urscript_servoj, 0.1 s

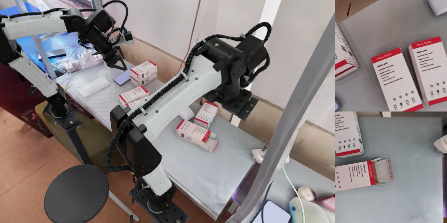R joints -13 77 97 -83 -7 -11, 278 -352 300, 46 2 -89, 1 -100 -2, 94. L joints -26 72 71 -55 5 6, 284 153 226, 46 -32 -82, -56 -83 1, 82. Camera -179 -510 750, 51 45 -73, 66 -75 0
servoj([-0.2214, 1.3473, 1.6901, -1.4491, -0.1228, -0.1913]) # right
rq_move(0) # right
servoj([-0.4593, 1.2642, 1.2455, -0.9529, 0.0870, 0.1013]) # left
rq_move(34) # left

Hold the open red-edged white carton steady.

servoj([-0.5468, 1.3149, 1.2090, -0.8146, 0.1201, 0.1021]) # left
rq_move(35) # left
